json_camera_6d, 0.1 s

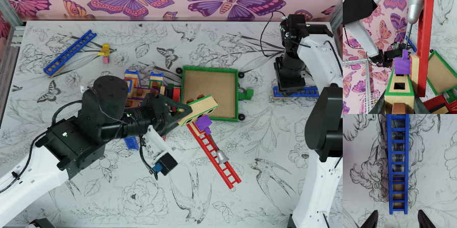R 348 -86 917, 18 39 90, 2 92 -40, 54. L 25 1 628, 88 -12 45, -34 50 80, 31. Camera 866, 0 -40 -92
{"right": {"position": [0.348, -0.086, 0.917], "rotation": [0.983, -0.090, -0.157, 0.020, 0.917, -0.398], "gripper": 0.054}, "left": {"position": [0.025, 0.001, 0.628], "rotation": [0.323, 0.857, -0.402, -0.341, 0.501, 0.795], "gripper": 0.031}}

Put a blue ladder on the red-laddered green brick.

{"right": {"position": [0.351, -0.079, 0.934], "rotation": [0.984, -0.090, -0.155, 0.021, 0.916, -0.400], "gripper": 0.055}, "left": {"position": [0.025, 0.001, 0.628], "rotation": [0.323, 0.857, -0.401, -0.340, 0.500, 0.796], "gripper": 0.000}}
